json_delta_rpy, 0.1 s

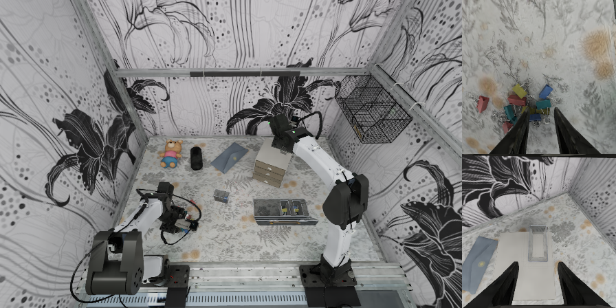R 482 -201 236, 63 -31 -71, -45 -89 0, 59. L 182 264 45, 2 -24 -97, -95 31 -10, 36. Camera -123 51 882, 64 0 -76, -1 -100 0

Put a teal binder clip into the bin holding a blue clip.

{"right": {"position": {"x": 9.6, "y": 1.1, "z": -7.8}, "rotation": {"roll": 0.8, "pitch": -0.8, "yaw": 0.6}}, "left": {"position": {"x": 1.8, "y": -0.1, "z": -7.7}, "rotation": {"roll": -0.2, "pitch": 1.1, "yaw": 0.0}}}
